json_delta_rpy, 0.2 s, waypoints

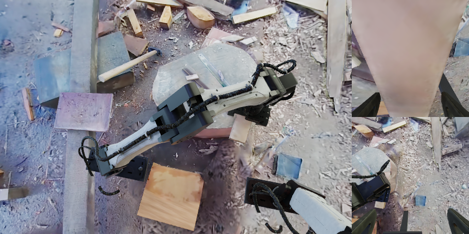R 275 -317 584, 49 0 -87, -1 -100 0, 94. L 240 -142 231, -18 -2 -98, -16 -98 5, 82. Camera 56 3 991, 19 13 -97, 19 -98 -10

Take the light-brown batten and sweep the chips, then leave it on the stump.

{"right": {"position": {"x": -2.8, "y": -0.3, "z": 2.9}, "rotation": {"roll": -0.4, "pitch": -0.6, "yaw": -0.5}}, "left": {"position": {"x": -0.8, "y": -3.1, "z": 12.4}, "rotation": {"roll": -2.5, "pitch": -0.7, "yaw": -0.6}}}
